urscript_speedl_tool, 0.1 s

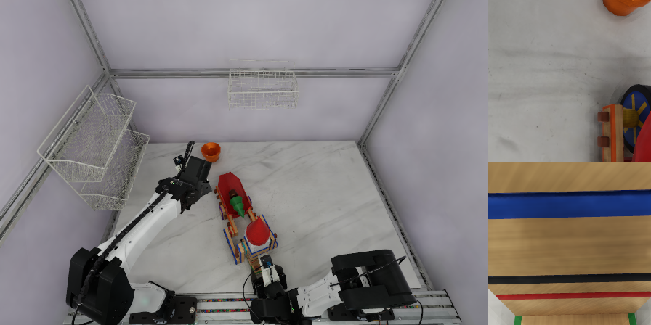R 64 865 250, -32 50 80, 93 1 37, 63. L -167 686 469, -13 77 63, 88 -20 43, 17. Camera 878, 0 76 65, 100 0 0

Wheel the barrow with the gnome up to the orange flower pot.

speedl(in_tool([0.000, 0.000, 0.000, 0.00, 0.00, 0.00]), a=5) # right
rq_move(196) # right
speedl(in_tool([-0.043, 0.103, 0.020, 0.13, 0.31, 0.26]), a=5) # left
rq_move(209) # left
